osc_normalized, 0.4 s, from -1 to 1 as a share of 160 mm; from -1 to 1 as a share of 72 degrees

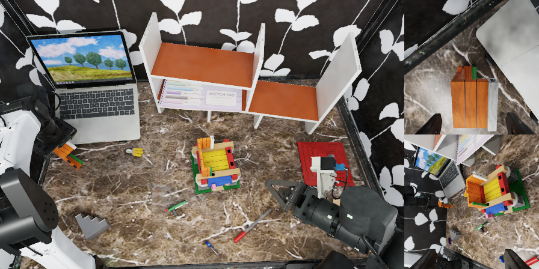R 183 -139 270, 64 60 -47, -3 -60 -80, 73. L 385 467 126, 14 21 -97, 83 -56 0, 69. Camera 22 40 818, 49 -2 -87, -3 -100 1

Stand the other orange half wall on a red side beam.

[0.000, 0.000, 0.000, 0.000, 0.000, 0.000, -0.53, 0.013, 0.011, -0.086, -0.002, 0.001, 0.001, -0.40]
